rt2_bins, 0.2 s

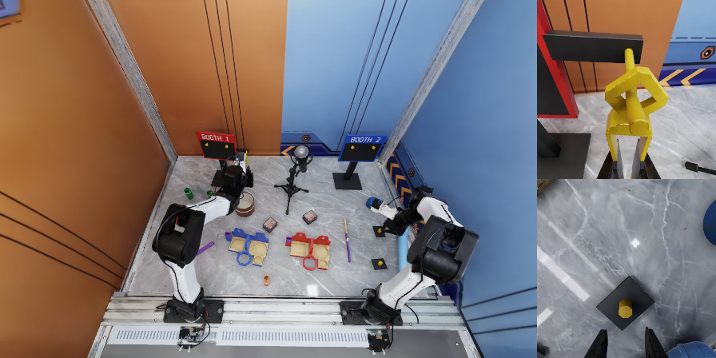R 300 -433 59, 17 17 -97, 73 -68 1, 30. L 520 150 163, 93 -17 -31, -16 -99 6, 19. Camera -122 41 892, 63 1 -78, 1 -100 -1

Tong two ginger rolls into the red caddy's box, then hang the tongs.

0 128 128 128 128 128 128 172 128 129 129 129 126 130 129
